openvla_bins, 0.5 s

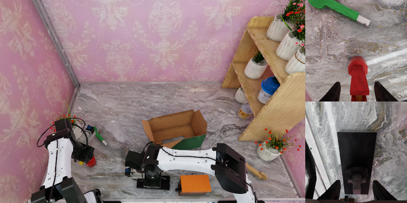R 1 345 800, 1 63 78, 7 -78 62, 52. L -305 243 828, 7 45 89, 94 26 -20, 54. Camera 891, 0 -62 -78

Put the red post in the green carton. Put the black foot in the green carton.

128 129 127 128 128 128 146 128 128 128 128 128 128 151
